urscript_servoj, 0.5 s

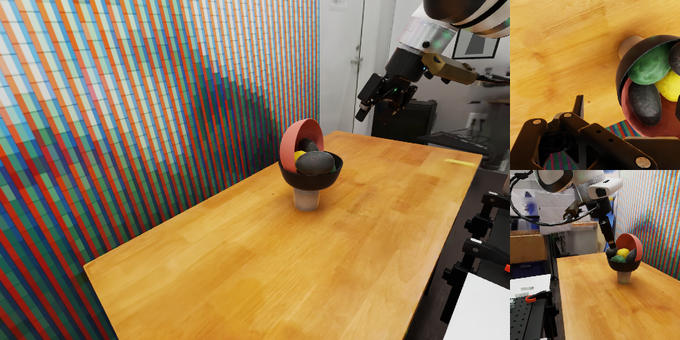R joints -20 -18 35 -155 45 160 -10, 474 95 241, 38 18 -91, 19 94 27, 88. Camera 188 685 424, 71 -55 -44, -64 -76 -8
servoj([-0.3549, -0.3138, 0.6104, -2.7038, 0.7899, 2.7890, -0.1710])
rq_move(0)

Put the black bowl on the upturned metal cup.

halt
